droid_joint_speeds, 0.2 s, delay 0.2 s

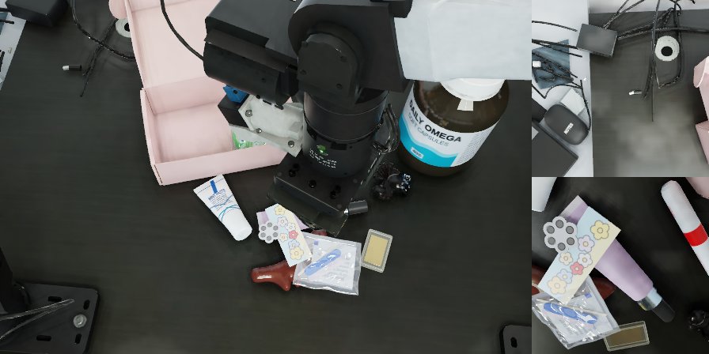R joints 67 102 80 -70 2 4, 129 -22 96, 2 -4 -100, 89 -46 4, 71. L joints 12 77 97 -84 6 11, 274 351 297, 46 -1 -89, 0 -100 1, 92. Camera -98 19 556, 46 4 -89, 9 -100 0

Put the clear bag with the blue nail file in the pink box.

[0.09, -0.12, -0.33, 0.20, -0.02, -0.26, 0.22, 0.00, 0.00, 0.00, 0.00, 0.00, 0.00, 0.00]
